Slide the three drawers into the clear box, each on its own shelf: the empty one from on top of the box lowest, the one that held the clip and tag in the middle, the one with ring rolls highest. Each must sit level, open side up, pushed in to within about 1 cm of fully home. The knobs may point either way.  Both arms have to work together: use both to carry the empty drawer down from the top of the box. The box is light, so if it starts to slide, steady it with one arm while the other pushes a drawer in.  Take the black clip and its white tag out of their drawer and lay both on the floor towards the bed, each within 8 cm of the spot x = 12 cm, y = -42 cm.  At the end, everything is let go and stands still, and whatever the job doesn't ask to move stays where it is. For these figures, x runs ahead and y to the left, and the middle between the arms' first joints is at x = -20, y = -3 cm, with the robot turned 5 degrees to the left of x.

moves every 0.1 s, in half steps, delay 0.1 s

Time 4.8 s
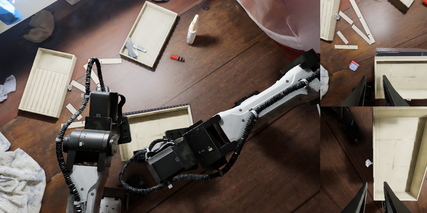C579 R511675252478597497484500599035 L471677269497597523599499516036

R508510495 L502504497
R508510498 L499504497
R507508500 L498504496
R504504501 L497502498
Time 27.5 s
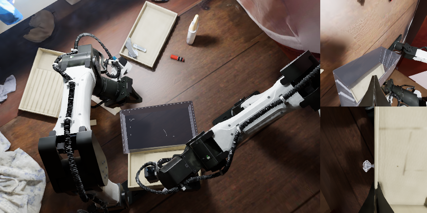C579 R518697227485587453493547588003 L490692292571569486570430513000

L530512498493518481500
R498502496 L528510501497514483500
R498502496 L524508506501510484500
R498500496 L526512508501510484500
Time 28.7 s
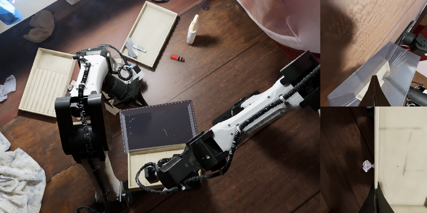C579 R518697227485587453491546588003 L494705288572560465567427512000

R498502496 L523490501511496490500
R497502498 L523482505511496490500
L522476510511496490500
L522472510511496490500
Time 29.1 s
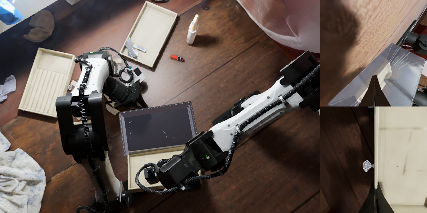C579 R518697226486586452491548587003 L494708286572560465567427512000

L521472511509496489500
L521472511508496491500
L520472510508496491500
L517474511508494491500
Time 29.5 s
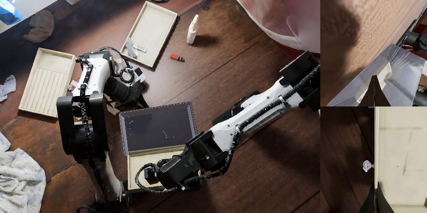C579 R518697226486586451491548587003 L495708286572560465567426511000

L511480509505494492500
L505490508503496495500
L501498506
L499502504
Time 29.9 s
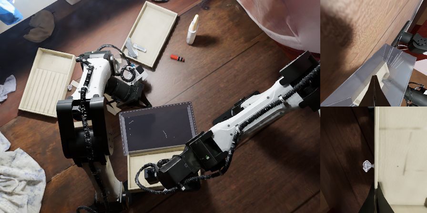C579 R518697226486586451491548587003 L497704287575558468564424509000

L498502503
L498502503
L496502502
L496502502
L496502502
L499502502
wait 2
R504500501504498501498
R509500501509496504498
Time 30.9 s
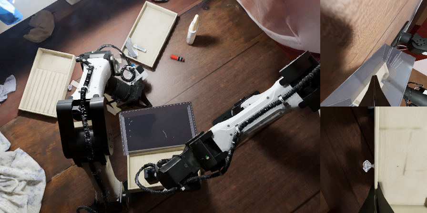C579 R518697226485586452491547588003 L497704287575558468564423510000

R509504501514496504498 L499502502499500502500
R512506500519494503498 L499504502
R508508503522496503498 L498502503497500501500
R505506503522498503498 L498502503
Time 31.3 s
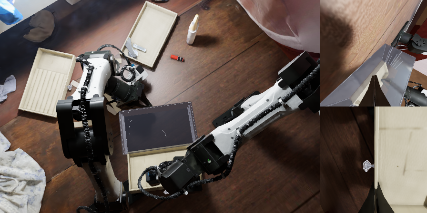C579 R518699226484589456488542590003 L497704288575558468564423509000

R504504505522500503498 L499504502493500500500
R505504508522500503498 L499506497491500499500
R503504509523500501498 L499508494488500500500
R503504509523502501498 L498508492487500498500
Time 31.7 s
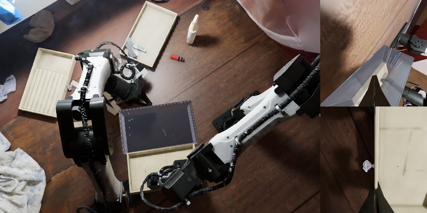C579 R519700225483592464486534593003 L497704289575559469564423508000

R502504511525502502498 L501508491486500500500
R504506512525500502498 L501506491487500498500
R504506512523500501498 L500502493488500500500
R504506512522500503498 L500502493488500500500
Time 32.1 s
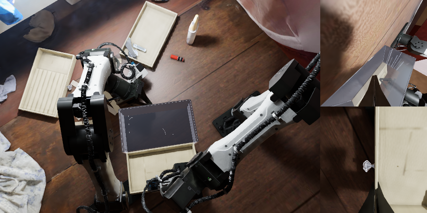C579 R518702225482595473486525596003 L497705289575558468564423510000

R503506517521500501498 L500502493491500499500
R504504519521500501498 L501502496494500498500
R503502521518502502498
R504502524516502501498
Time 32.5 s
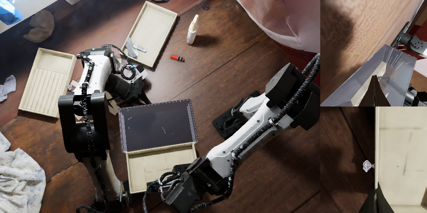C579 R518704225481596479485519597003 L497705288575556465563424513000

R505500522513502502498
R504498519512502500498
R504498519512502500498
R504498519512502500498
R504498519512500500498
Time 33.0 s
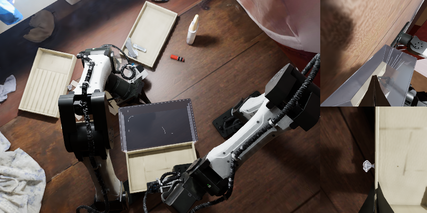C579 R518704225481596480485518597003 L497705289575556465563424513000

R503498517510500499498
R502498511507500500498
R503498507
R502498504
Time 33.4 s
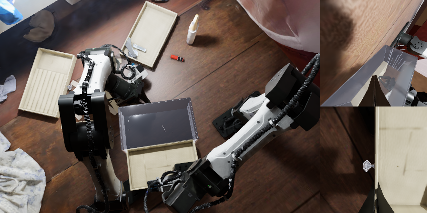C579 R518704227480597484486513598003 L497705289575556465563424514000

hold
hold
hold
hold
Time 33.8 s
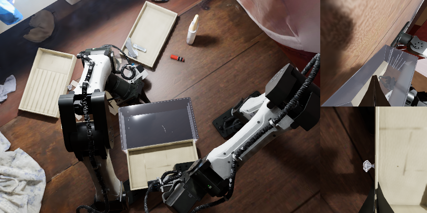C579 R519704228480597485486513598003 L497705289575556465563424513000

R497500505 L500498500
R495500511
R494504520
R495506526 L501498498
R496508536500500500498
R502512544
R503512547501500498498 L499498497502500501500
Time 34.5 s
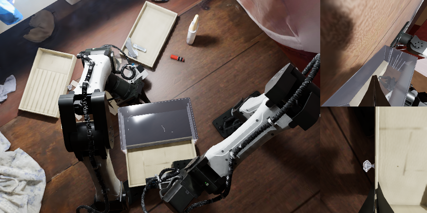C579 R517704230480597486487512598003 L497705288575556465563423513000

R501510546
R500508540
R503510543500498500498
R505508539
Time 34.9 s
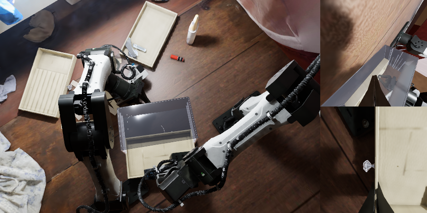C579 R516705236481597487488511599003 L497705289575556465563423513000

R505508537
R505506529
R506506523
R506510516503498502498 L498498499505500503500
